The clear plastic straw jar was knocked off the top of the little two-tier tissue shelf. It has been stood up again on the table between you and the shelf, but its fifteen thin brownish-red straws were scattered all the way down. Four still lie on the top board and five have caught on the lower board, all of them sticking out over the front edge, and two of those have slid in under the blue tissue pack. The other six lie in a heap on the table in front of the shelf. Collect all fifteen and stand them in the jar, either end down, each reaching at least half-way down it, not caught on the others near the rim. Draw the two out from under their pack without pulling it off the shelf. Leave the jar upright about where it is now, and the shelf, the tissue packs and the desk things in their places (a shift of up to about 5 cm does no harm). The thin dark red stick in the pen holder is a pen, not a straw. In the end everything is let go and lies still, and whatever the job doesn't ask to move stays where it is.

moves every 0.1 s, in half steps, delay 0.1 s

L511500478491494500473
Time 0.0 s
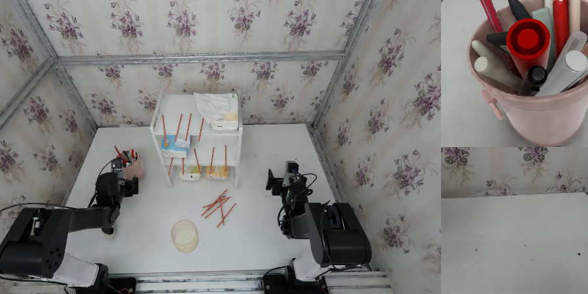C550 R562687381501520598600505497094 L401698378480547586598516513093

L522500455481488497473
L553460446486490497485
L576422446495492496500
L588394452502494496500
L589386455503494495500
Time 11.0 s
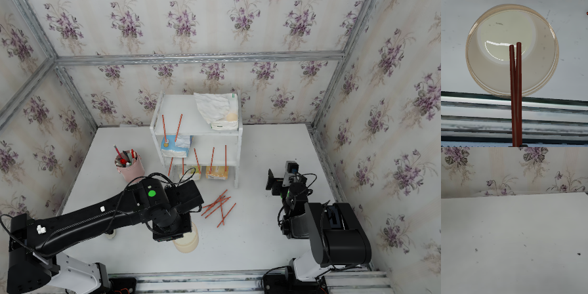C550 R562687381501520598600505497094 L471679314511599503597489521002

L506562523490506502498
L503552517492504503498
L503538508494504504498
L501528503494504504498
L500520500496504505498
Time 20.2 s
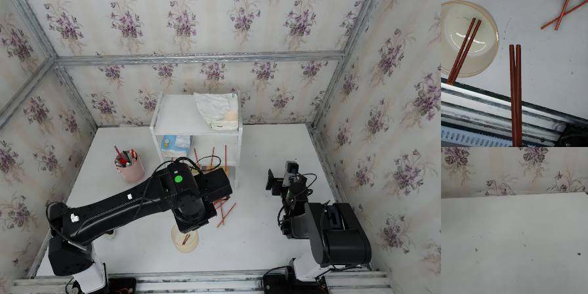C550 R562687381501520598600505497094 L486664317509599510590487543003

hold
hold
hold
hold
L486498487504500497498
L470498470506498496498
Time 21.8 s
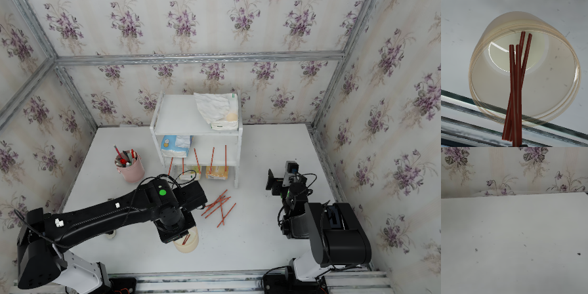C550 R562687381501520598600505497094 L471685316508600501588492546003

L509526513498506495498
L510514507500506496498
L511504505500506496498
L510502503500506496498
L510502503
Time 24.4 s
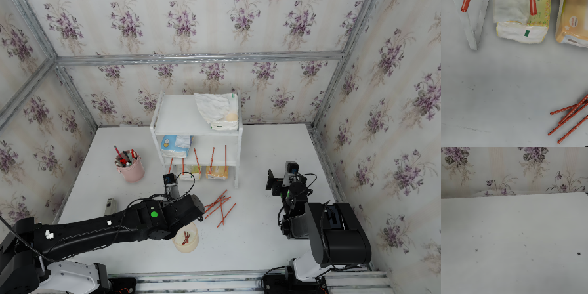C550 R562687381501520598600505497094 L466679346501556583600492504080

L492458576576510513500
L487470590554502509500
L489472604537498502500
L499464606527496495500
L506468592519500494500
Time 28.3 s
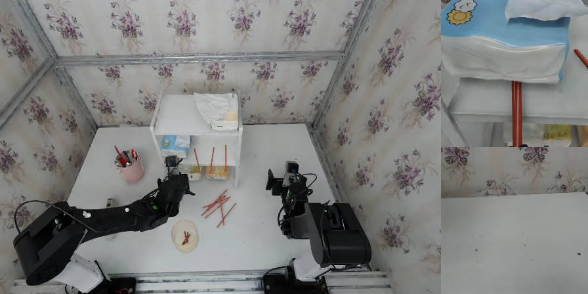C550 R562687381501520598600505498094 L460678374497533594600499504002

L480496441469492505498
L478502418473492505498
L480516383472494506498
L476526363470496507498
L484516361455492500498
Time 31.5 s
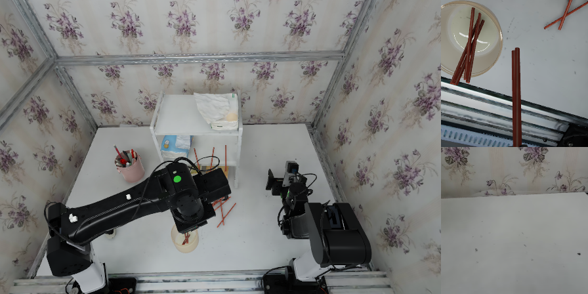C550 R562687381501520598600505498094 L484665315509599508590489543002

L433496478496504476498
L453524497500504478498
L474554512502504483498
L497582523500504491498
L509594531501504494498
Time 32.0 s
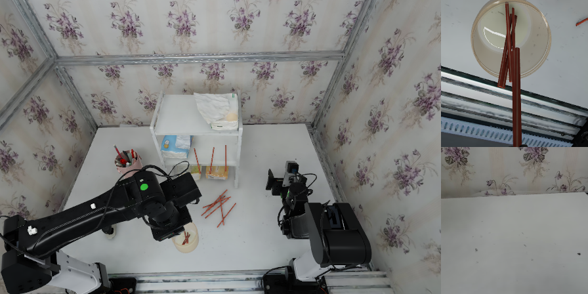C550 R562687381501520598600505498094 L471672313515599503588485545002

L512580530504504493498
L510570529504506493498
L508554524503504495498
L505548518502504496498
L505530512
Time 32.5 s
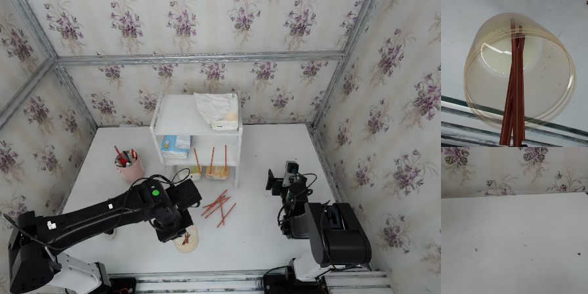C550 R562687381501520598600505498094 L471685316515599503588486545002

L505520509
L504510506
L502510505
L498510504
L498510504
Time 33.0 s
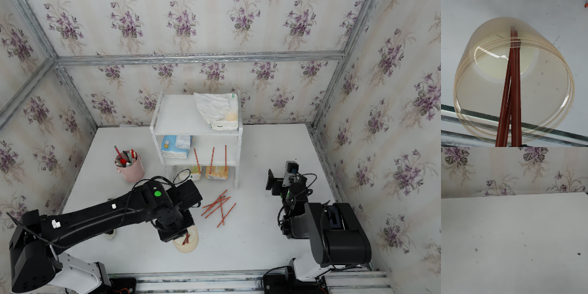C550 R562687381501520598600505498094 L472687317516599503588484545002

L499508502
L499504502
hold
hold
hold
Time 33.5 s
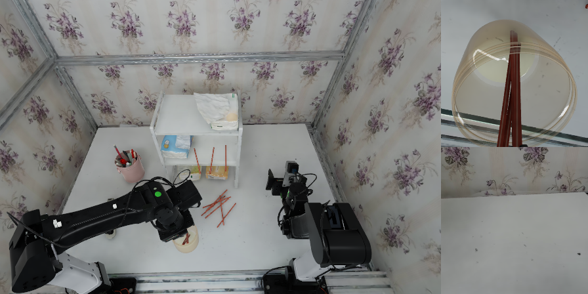C550 R562687381501520598600505498094 L471688318516599503589484544002

hold
L492482507506498505540
L483464516513498511540
L498442539534502512540
L517424560556506514540
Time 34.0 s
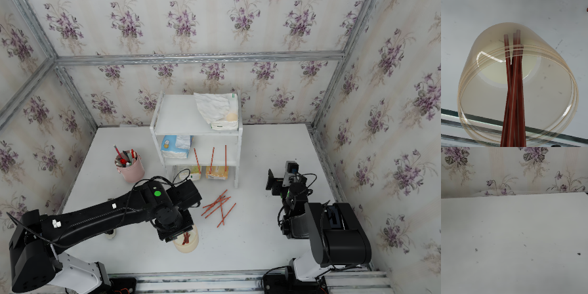C550 R562687381501520598600505498094 L470685319514599507589484543048

L542430578576514517536
L558444586587518523517
L570456599597520525500
L581452611602518523500
L591440618607518519500
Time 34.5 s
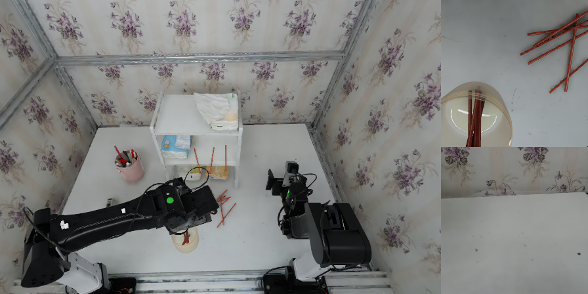C550 R562687381501520598600505498094 L481679332505587549596482521083

L599428620610518516500
L600426614607516515500
L596430603604514515500
L569468592584510519500
L545496585569508523500
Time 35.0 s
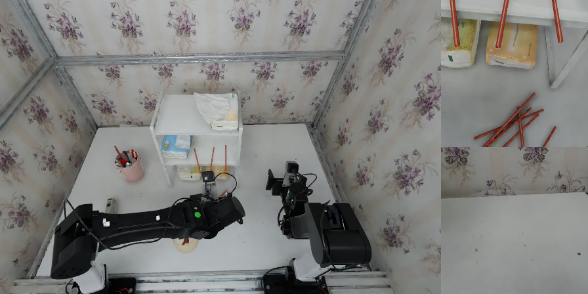C550 R562687381501520598600505498094 L497677351507549587600491497083

L524498592546502516500
L511490605532496507500
L505472607521494497500
L507466595517496493500
L516464577513498491500
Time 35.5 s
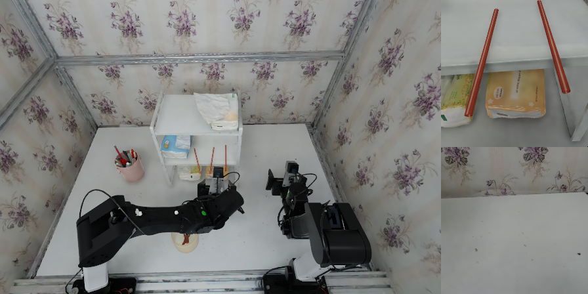C550 R562687381501520598600505498094 L496683369501536593600504497083

L520464568510500489500
L520470545510500489500
L518474527507500490500
L519478512506502492500
L522478506506502492500
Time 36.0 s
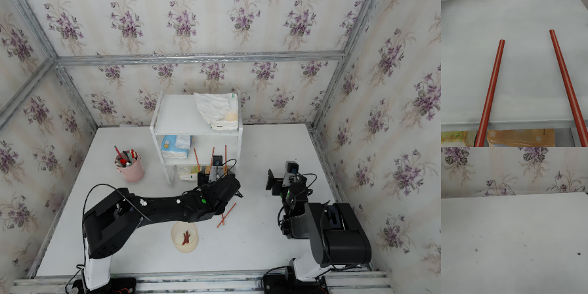C550 R562687381501520598600505498094 L497681376501534594600503498083

L520478505506502492500
L519478507507500490500
L515480505504500491500
L510486503504500493500
L504494500
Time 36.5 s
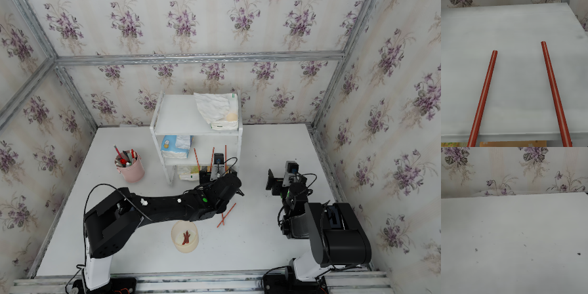C550 R562687381501520598600505498094 L499679378502532595600500498083

hold
hold
hold
hold
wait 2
L498502499499500502460
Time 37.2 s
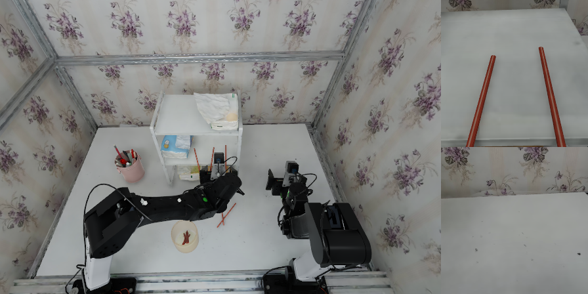C550 R562687381501520598600505498094 L499678378502532595600499498083

L498502499499500502460
L498502499499500502460
L498502499499500502460
L498502499499500502465
L498502499499500502486
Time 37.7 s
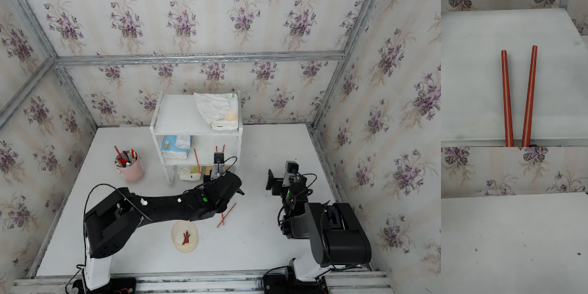C550 R562687381501520598600505498094 L499678378502532595600499498005

hold
hold
hold
L482504464491494505496
L467508430482488509496
L464502378473490509496
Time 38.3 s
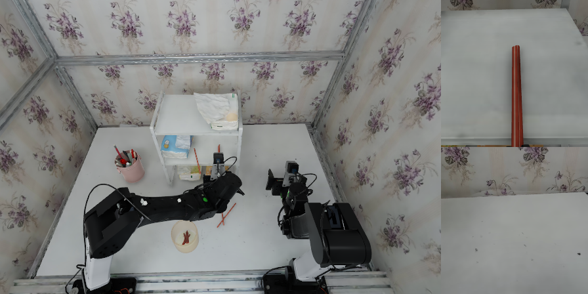C550 R562687381501520598600505498094 L498678375500533594600499500005

L468498335468496511496
L468496328455498505496
L465496340445494498496
L452490367430482488496
L439484383418472482496
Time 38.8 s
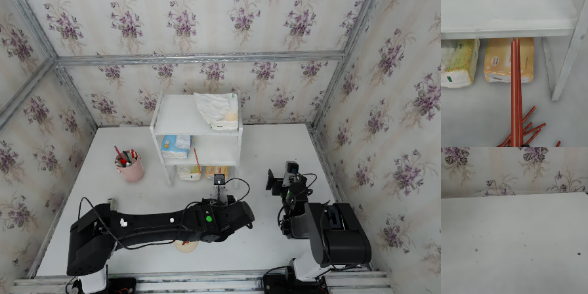C550 R562687381501520598600505498094 L499676345502555583600498499005

L432470389410466478496
L432466384407464476496
L429466385406464478496
L430464390406464478496
L437464402416468481496
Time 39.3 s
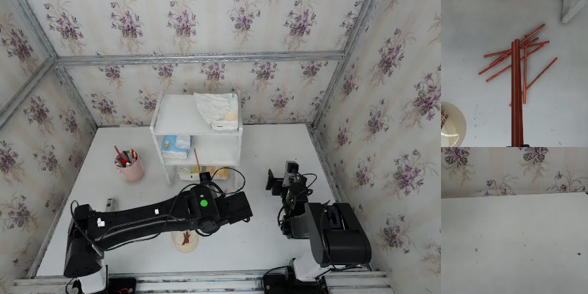C550 R562687381501520598600505498094 L493669327504591541595485525004

L445460413425472481496
L457464430443478485496
L464468447457484488496
L472474462473490491496
L477478473483494494496
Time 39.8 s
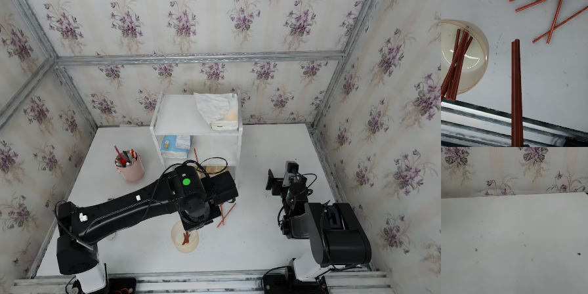C550 R562687381501520598600505498094 L488666319508599514591487540004

L482480482491496496496
L482480487495496497496
L483480489
L482480491
L486482493
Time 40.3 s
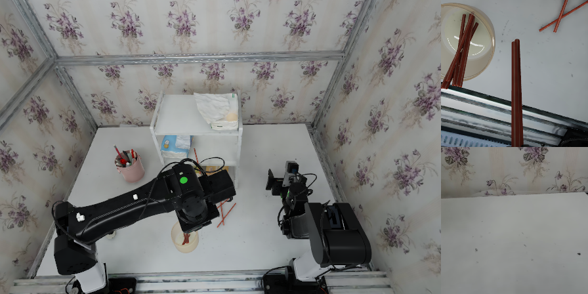C550 R562687381501520598600505498094 L487665317508599511590488542004

L490486497
L496494498
hold
L502504501
L502504501
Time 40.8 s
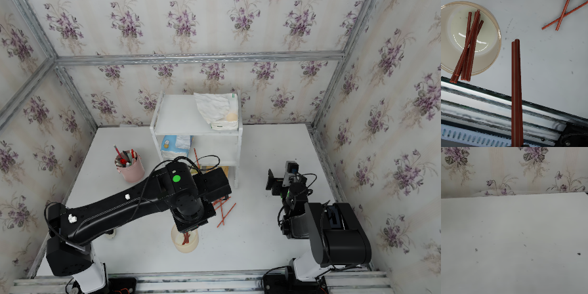C550 R562687381501520598600505498094 L486663317510599511589486543004

L502504501
L502504501
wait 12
L482502478498502499496
L466502456
L455516451495504493496
L458518455494508486496
L467550490489504486496
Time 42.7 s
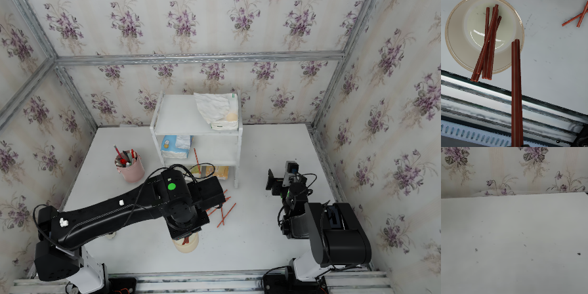C550 R562687381501520598600505498094 L478667311508599508590490542004

L478578523487502491496
L490586539486500493496
L498578541487502494496
L506556529490504493496
L503546521491504496496
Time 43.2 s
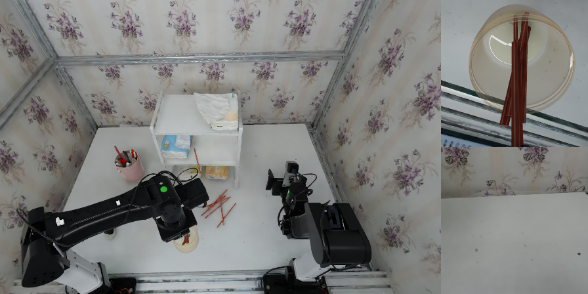C550 R562687381501520598600505498094 L472683316508600499588494547004

L504528511495504496496
L505514504497504496496
L506504501497506496496
L504500500
hold
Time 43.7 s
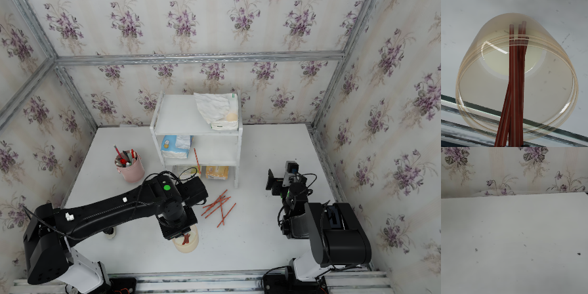C550 R562687381501520598600505498094 L472686317509600497588493546004

hold
hold
hold
hold
hold
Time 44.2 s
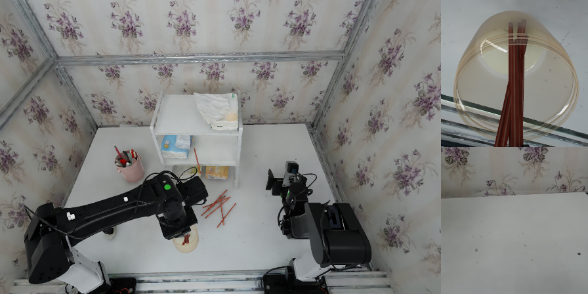C550 R562687381501520598600505498094 L472687317510599496589493545004

hold
L492482507506498505525
L482466514510496512525
L489448535531496515518
L497440552548498519500
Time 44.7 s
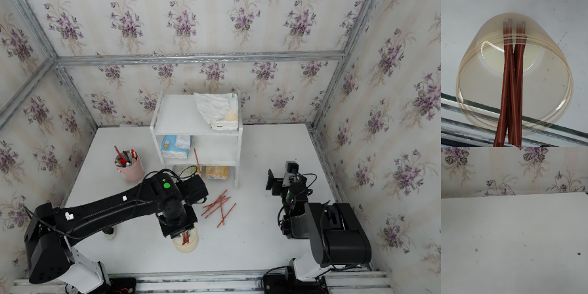C550 R562687381501520598600505498094 L472683319509600500589492545028

L511448568568502525500
L522458578581504531500
L528468592590504535500
L535470606595502533500
L542464614601502530500
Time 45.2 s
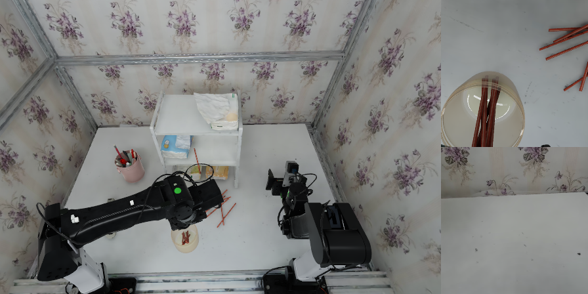C550 R562687381501520598600505498094 L478678333491589545594492533028

L548456615605504527500
L553452611604504524500
L555452605603506526500
L551466596590506524500
L547482586579506525500
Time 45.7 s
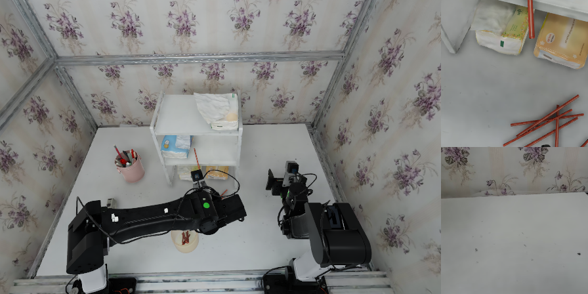C550 R562687381501520598600505498094 L487676350483556581597493525028

L518496587556504521500
L491502591540500518500
L473492596527496509500
L472480593521494503500
L481476575518496500500
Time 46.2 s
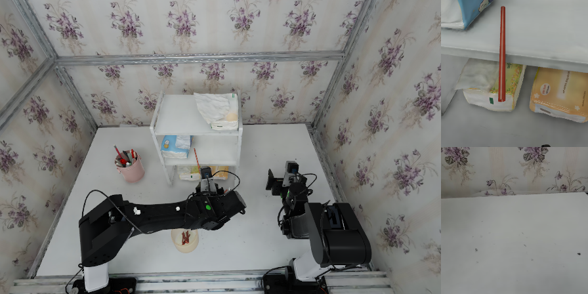C550 R562687381501520598600505498094 L484681366479537590597501522028

L482480558513496500500
L490488533509498500500
L498490517507498499500
L505496504
L504498500
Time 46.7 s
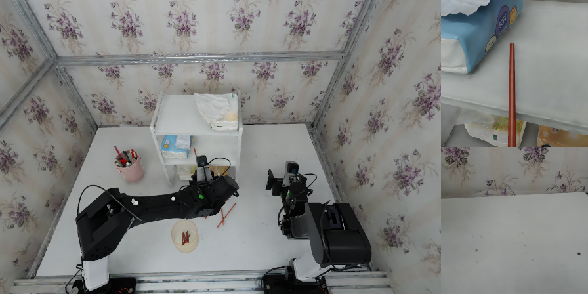C550 R562687381501520598600505498094 L482679373477534591597501524028

L504498500
L504498500
hold
hold
hold
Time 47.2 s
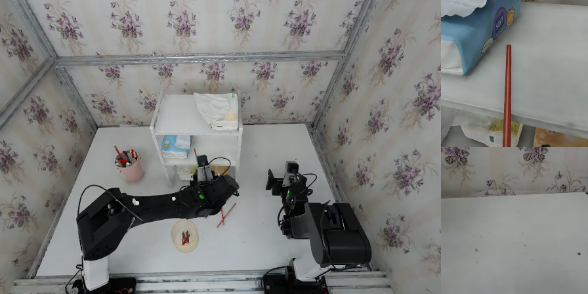C550 R562687381501520598600505498094 L483679374478533592597499524028

L496500498
L495500497
L496500498
hold
hold
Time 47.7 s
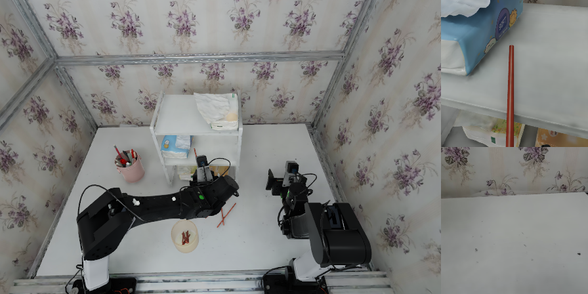C550 R562687381501520598600505498094 L482679374477532592597500525028

hold
L500500500500500500471
L500500500500500500471
L500500500500500500489
hold
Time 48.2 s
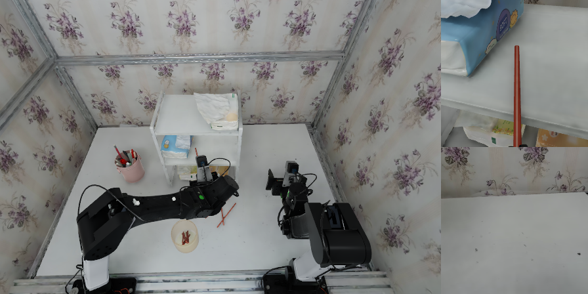C550 R562687381501520598600505498094 L482679374476532592597500525002

hold
hold
L493492483486498497498
L486486464473494496498
L489488432470492497498
L491494404472494497498
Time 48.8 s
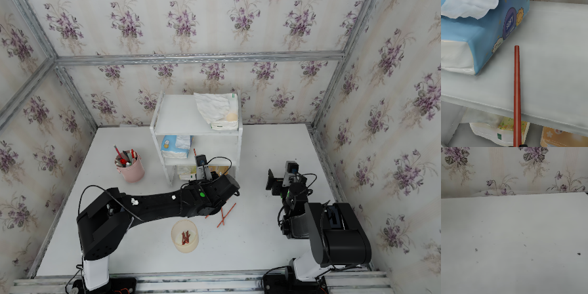C550 R562687381501520598600505498094 L481677371474537589596501528002

L511500369468500498498
L525498350461504494498
L521488352443500481498
L508486361426494473498
L485486372411486467498
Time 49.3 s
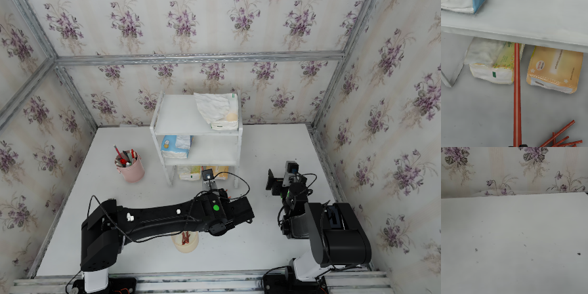C550 R562687381501520598600505498094 L491674346484557580598498522002

L471482374404482464498
L467472368401484460498
L467458368401484456498
L469450382411484459498
L474450394418486462498
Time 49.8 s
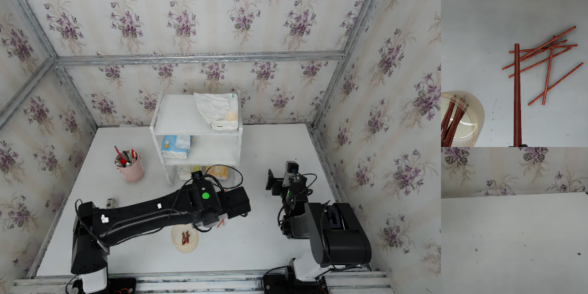C550 R562687381501520598600505498094 L489669328497592539594489533002

L478460413436490471498
L481466430449492477498
L484472450466494483498
L486474464478496489498
L489476472487496491498
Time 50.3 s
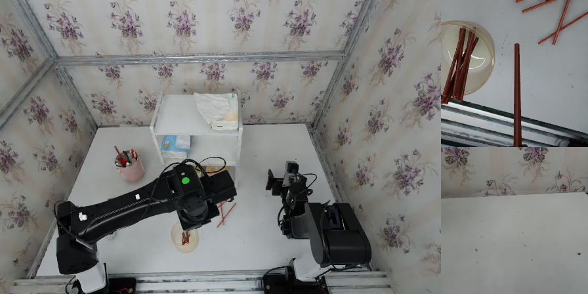C550 R562687381501520598600505498094 L487667319506599514591488540002

L488476479490496493498
L489476481492496494498
L488476483492496494498
L489478486494496495498
L493482492
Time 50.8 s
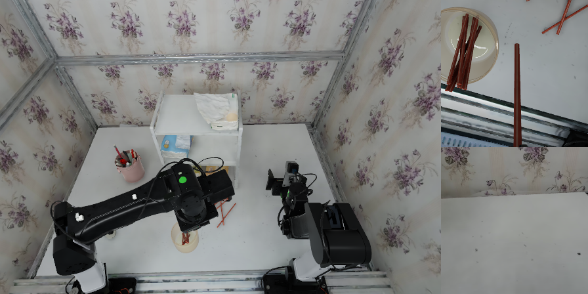C550 R562687381501520598600505498094 L486665317508599511590488541002

L497492496
hold
hold
L501502503
L501502503
